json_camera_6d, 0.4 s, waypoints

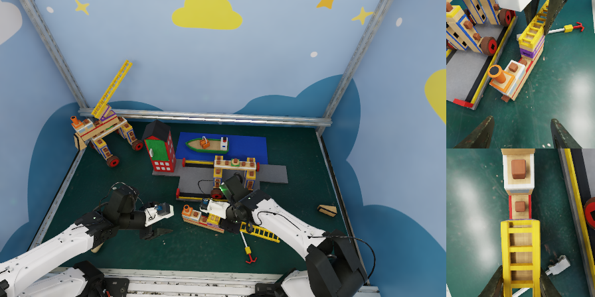R 2 257 845, -38 47 80, 28 -77 58, 31. L -185 245 811, 73 22 65, 21 83 -52, 61. Camera 901, 3 -62 -78
{"right": {"position": [0.002, 0.257, 0.845], "rotation": [-0.883, -0.443, -0.156, 0.281, -0.766, 0.578], "gripper": 0.031}, "left": {"position": [-0.185, 0.245, 0.811], "rotation": [0.657, -0.507, -0.557, 0.205, 0.832, -0.515], "gripper": 0.061}}

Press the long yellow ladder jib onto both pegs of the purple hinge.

{"right": {"position": [-0.004, 0.250, 0.840], "rotation": [-0.880, -0.449, -0.155, 0.277, -0.751, 0.600], "gripper": 0.000}, "left": {"position": [-0.184, 0.246, 0.811], "rotation": [0.651, -0.520, -0.554, 0.208, 0.823, -0.528], "gripper": 0.062}}
